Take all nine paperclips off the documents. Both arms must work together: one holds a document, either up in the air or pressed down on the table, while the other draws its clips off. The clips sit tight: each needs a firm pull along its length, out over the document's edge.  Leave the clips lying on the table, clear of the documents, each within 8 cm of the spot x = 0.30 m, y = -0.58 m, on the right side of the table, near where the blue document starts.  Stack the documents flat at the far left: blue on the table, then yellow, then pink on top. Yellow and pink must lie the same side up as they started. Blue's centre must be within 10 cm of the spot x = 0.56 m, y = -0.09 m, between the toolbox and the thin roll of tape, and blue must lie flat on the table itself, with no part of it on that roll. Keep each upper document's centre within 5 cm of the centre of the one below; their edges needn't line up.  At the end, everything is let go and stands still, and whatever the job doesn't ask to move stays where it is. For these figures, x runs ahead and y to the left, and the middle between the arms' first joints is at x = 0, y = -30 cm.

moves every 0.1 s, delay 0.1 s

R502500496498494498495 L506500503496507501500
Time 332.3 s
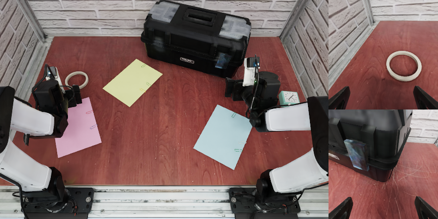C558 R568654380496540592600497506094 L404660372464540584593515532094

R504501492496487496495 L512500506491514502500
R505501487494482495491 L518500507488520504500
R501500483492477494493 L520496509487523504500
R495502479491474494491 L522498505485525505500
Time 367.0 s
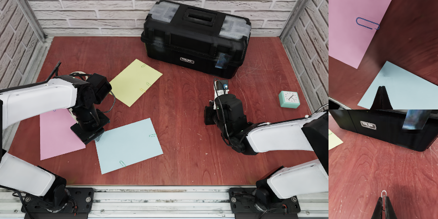C558 R546665361492553584600504507007 L443671326495600493568509573000

R533515493493505497495
R536517491493506497495
R546516492493509497495
R533516491493505497495
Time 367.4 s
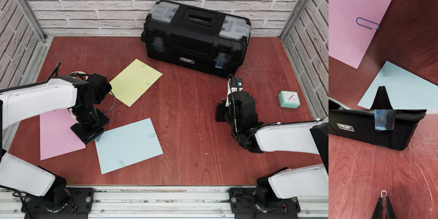C558 R558665362501554584600503496007 L443671326495600493568509573000

R528523490493503498495
R527531489493503498495
R523537491494502498495
R514536495495500499495
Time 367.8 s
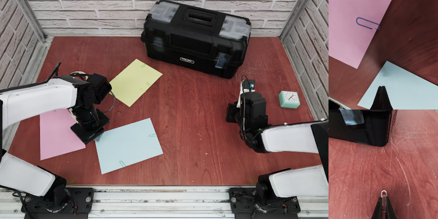C558 R569673360510559580599500488007 L443671326495600493568509573000

R503522499499497500495
R500509501501497500495
R500503498501497500514
R500504496
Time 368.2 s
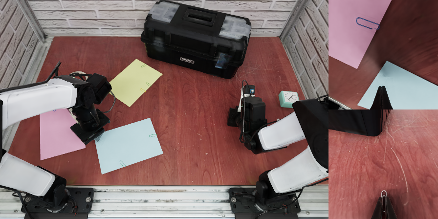C558 R569675361508558581599501489008 L443671326495600493568509573000

R501504494498498500509
R501502493498498500500
R497494492
R493489490497498499500
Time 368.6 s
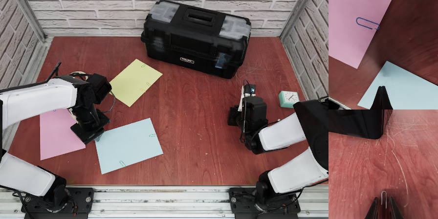C558 R569673361507556582599502490018 L443671326495600493568509573000

R480490491496495499500
R468495494495492499500
R472502496494494499500
R471506497495494499500
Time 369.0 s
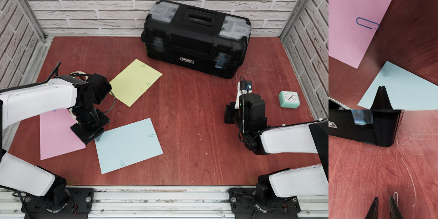C558 R560667361500555583600502499018 L443671326495600493568509573000

R468507498496494499500
R460508499497491499500
R473507500498494499500
R473506499499495499500
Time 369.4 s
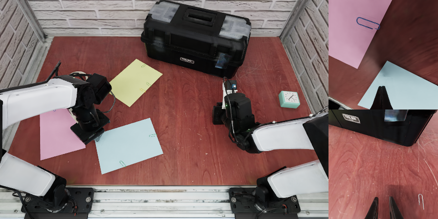C558 R548669360492557582600502509018 L443671325495600493568509573000

R469503498501494500500
R458502498501492500500
R471500500501495501500
R471500499502495501500
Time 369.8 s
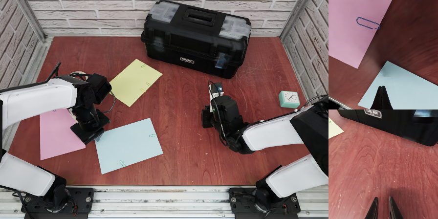C558 R537670358484557580598501518018 L443671325495600493568509573000

R469501496502495501500
R459503492501492500500
R471501495501495501500
R472499494501495501500
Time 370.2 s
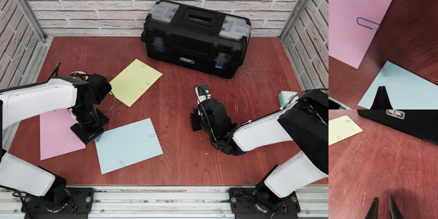C558 R526670356477556580596502527018 L443671325494600493568509573000

R470501491501495500500
R460503486501492500500
R472504491501495500500
R475504489501496500500
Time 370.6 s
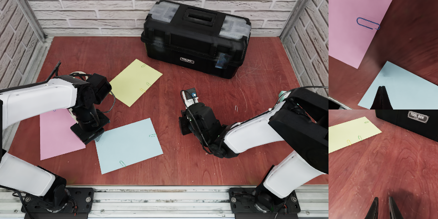C558 R515670352469555578593502536018 L443671325494600493568509573000

R473503487501496500500
R462503481501493500500
R473502488501495500500
R476503486501496500500
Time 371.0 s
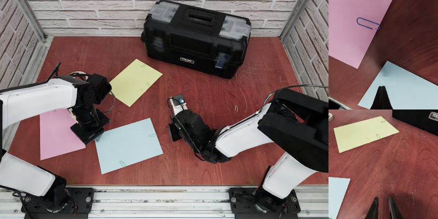C558 R504670346462553576590502544018 L443671325494600493568509573000

R475504483501495500500
R466505476501493500500
R475504484501495500500
R478503483501496500504
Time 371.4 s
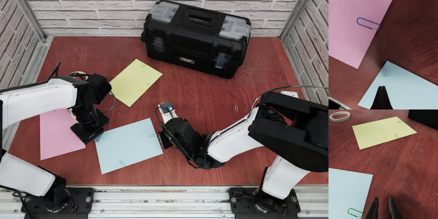C558 R495670340456552573586502551018 L443671325494600493568509573000

R477503480501496500500
R469505472501493499500
R478505480500496499500
R481506480501496499500
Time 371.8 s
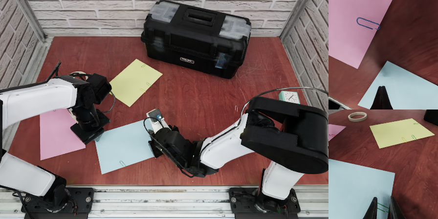C558 R486670332449551570581502558021 L443671325494600493568509573000

R482507477501496498500
R475508469501494498500
R482506478500496499500
R484506478500496499500
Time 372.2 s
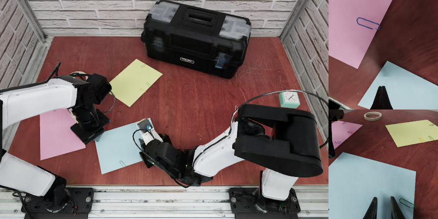C558 R479669323443549566577502564021 L443671325494600493568509573000

R486508475501496498500
R481509468501494497500
R485509474501496497500
R490508480501498497500
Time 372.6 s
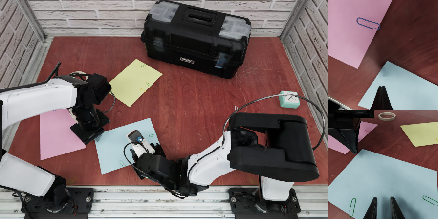C558 R472669314438548562572503570021 L443671325494600493568509573000

R495509484501499497500
R496511483501498496500
R496511485500498496500
R497510488500499496500
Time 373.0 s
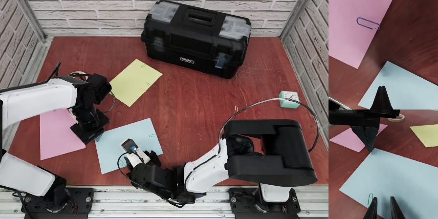C558 R470669309436547560569502572021 L443671325494600493568509573000

R498509490501499496500
R499510491501500496500
R500512492501500496500
R499511492501500496500
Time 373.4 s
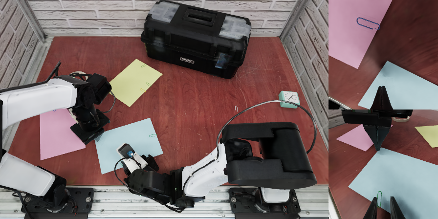C558 R468669306434547559568502573021 L443671325494600493568509573000

R499510492500499496500
R500509494500500496500
R502510497500500496500
R503510499500501496500
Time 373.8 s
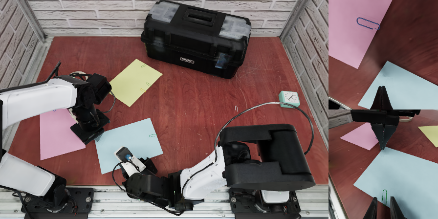C558 R467669304434547558567503574021 L443671325494600493568509573000

R503510499501501496500
R503510499501501496500
R503510499501501496500
R503509499500501496500
R502506500
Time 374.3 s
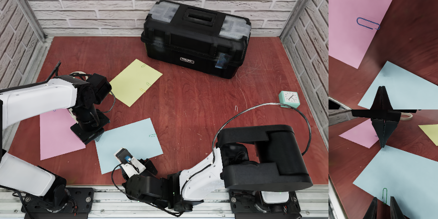C558 R468671303435548559567500574021 L443671325494600493568509573000

R501502501
hold
hold
hold
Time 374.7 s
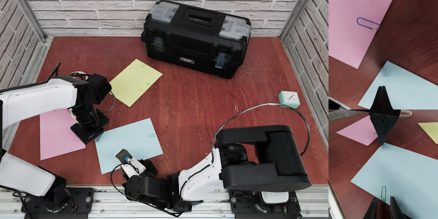C558 R468672304436549559568500574021 L443671325494600493568509573000

hold
R495501505 L510501492
R490502509500502500500 L517502486500502500500
R487502511 L522503482
R491501510 L516502488
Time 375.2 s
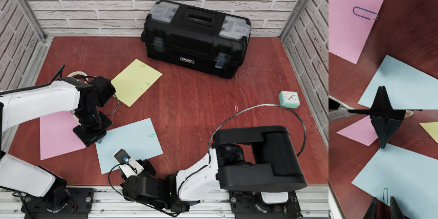C558 R465672304436549559568500573021 L447672322493599492571510570000

R498506508 L508502495
R502510504 L504501499500497499500
R502514503 L503501500
R501512503 L503501501
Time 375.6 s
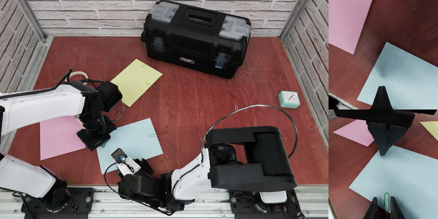C558 R465675305438550560569499573021 L448672320493599492570511570000

R500508503 L503501501
R502507502 L503500501
R505510502500500498500 L503500501
R507510502499500497500 L502500500
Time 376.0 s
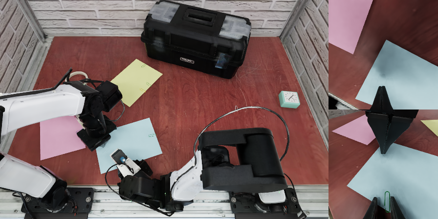C558 R464676305437548560569500572021 L448672321493599492569510571000

R509513501499499495494
R510515501499499494494
R510515501499499494490
R510515501499499494493
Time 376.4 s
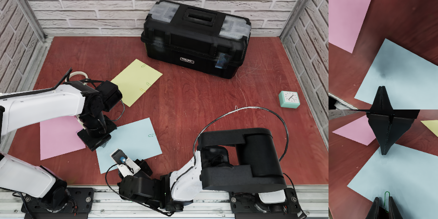C558 R464676305437548561569500572013 L449672321494600492569510572000

R510516500499498494500
R510515500498498494500
R509515499498498494500
R509515500499499494500
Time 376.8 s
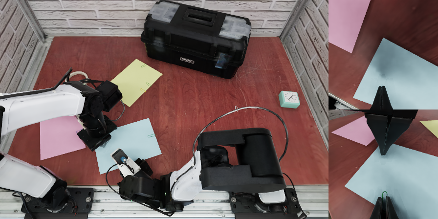C558 R464676306436548561569501572009 L449672321494600492569510572000

R509514500499499494500
R509513500499499494500
R509513500499499494500
R508513500500500494500
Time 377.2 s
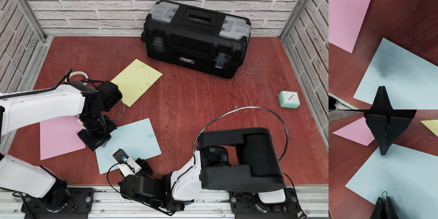C558 R464676306436547560569502572009 L449672321494600492569510572000

R508513500500500493500
R508513500500500493500
R508513500500500493500
R509513500500500493500
R508512500500500493500
R508513500500500493500
R508513500500500493500
R508512500500500493500
R508512500500500493500
R508513500500500493500
R509513500500500493500
R508513500500500493500
R508512500500500493500
R508512500500500493500
R508512500500500493492
R508512500500500493492
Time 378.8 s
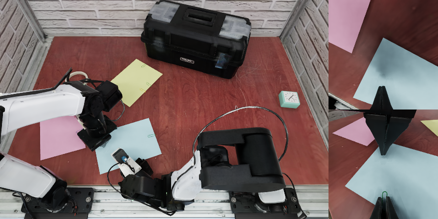C558 R464676306436547560569502572007 L449672321494600492569510572000

R508513499500500493495
R508513499500500493495
R508513499500500493495
R508513499500499493495 L499504501
R508512499500500493495 L498508502
R505506500500500496495 L498514502
R502499501500500498495 L498519500
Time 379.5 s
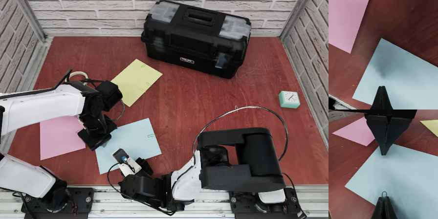C558 R464676306436547560569502572007 L449673321495600493569509572000

R502498501 L496519498498500501500
R502498501 L496516497498500501500
R502498501 L492516497498500503500
R502498501 L489519496498500505500
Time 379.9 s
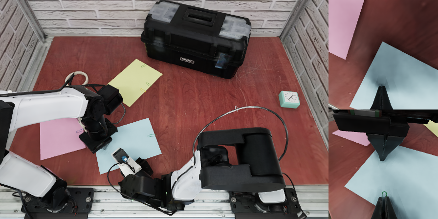C558 R464676306436547560569502572007 L448677320494599492569510572000

R502499501 L483526494498500508500
R502499501 L478533492498500510500
R510512495500498493495 L474535492498500512500
R517524490499497487495 L471536492499500514500
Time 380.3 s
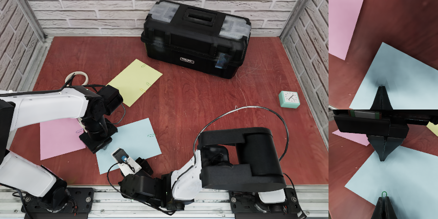C558 R464676306436548560569502572007 L448677320494599492569510572000

R520528489499496485495 L470537492500500514500
R528538484498495480495 L468537495501500515500
R536547480497493476495 L467537498502500516500
R537548477497492475495 L465536502504499518500
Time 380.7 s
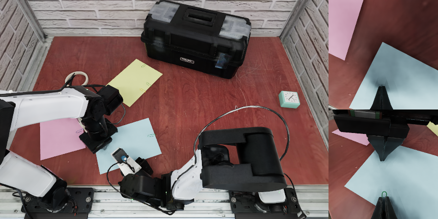C558 R464676306436548560569501572007 L448677320494599492569510572000

R539549475497491474495 L462536506506499519500
R539548473497491474495 L461535508507499520500
R538547471497490475495 L460535510508499521500
R538546470497490475495 L461535510508499520500
R537545469498490476495 L461535510508499520500
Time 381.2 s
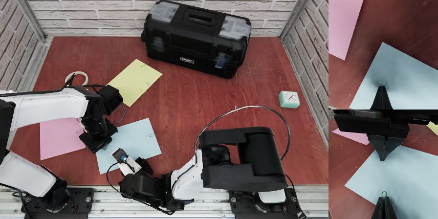C558 R464676306436549560569501573007 L448677320494599492569510572000

R537545469498490476495 L461535510508499520500
R537545469498490476495 L460535510508499520500
R539545468498490476495 L461535510508499520500
R541544466498490476495 L461535510508499520500
R534531472499493483495 L464536504505500518500
R528519477500497490495 L467537498502500516500
R524505481501500496495 L478527497500500511500
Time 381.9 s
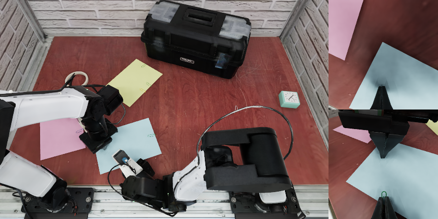C558 R468676302436550559567499574007 L448677320494599492569510572000

R514492493500505504495 L488517496499500505500
R508477497500504504495 L494505499500500502500
R503463498500503504495 L501493503501500499500
R497464498501502506495 L500492503
